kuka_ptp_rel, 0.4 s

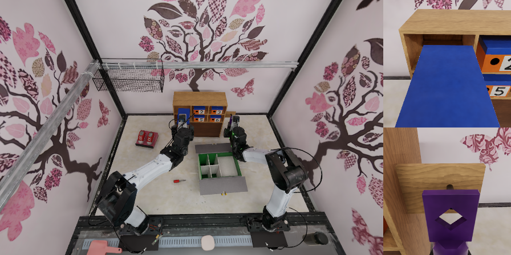R joints 20 106 53 43 22 4, 505 -186 172, 98 -4 -17, -4 -100 1, 20. L joints -38 87 59 14 -35 -10, 420 101 267, 98 -3 -19, -3 -100 1, 64. Camera -112 77 890, 64 -2 -77, -2 -100 1

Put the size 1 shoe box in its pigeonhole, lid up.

R: PTP_REL {A1 -0.16, A2 1.84, A3 2.00, A4 -0.22, A5 -0.16, A6 -0.05}
R: GRIP(15.3)
L: GRIP(59.5)
